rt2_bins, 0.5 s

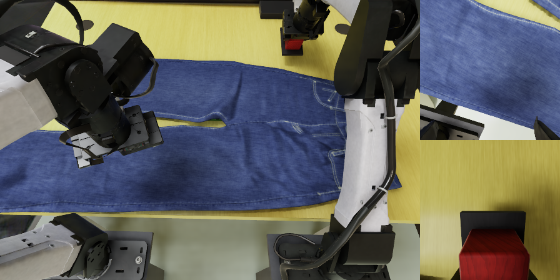R 585 -226 80, 47 -2 -88, -1 -100 2, 43. L 173 163 143, 18 5 -98, 37 -93 2, 91. Camera -55 3 558, 52 1 -86, 2 -100 0

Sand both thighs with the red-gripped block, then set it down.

0 133 122 111 128 126 127 255 135 165 154 139 113 105 0
